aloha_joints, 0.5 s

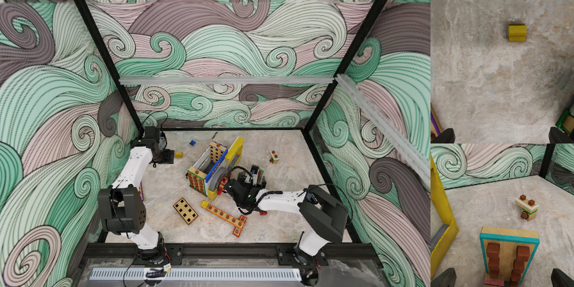R joints 54 97 48 -10 71 55, 319 -131 122, 87 -41 -28, -42 -91 4, 85. L joints 3 93 80 -52 1 3, 385 322 164, 41 1 -91, -1 -100 -1, 83. Camera -116 52 876, 65 1 -76, 0 -100 -1
[0.048, 1.618, 1.390, -0.914, 0.012, 0.060, 0.86, 0.946, 1.696, 0.846, -0.183, 1.239, 0.965, 0.88]

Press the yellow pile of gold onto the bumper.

[-0.016, 1.730, 1.163, -0.338, -0.022, 0.002, 0.87, 1.035, 1.735, 0.993, -0.666, 1.294, 1.382, 0.89]
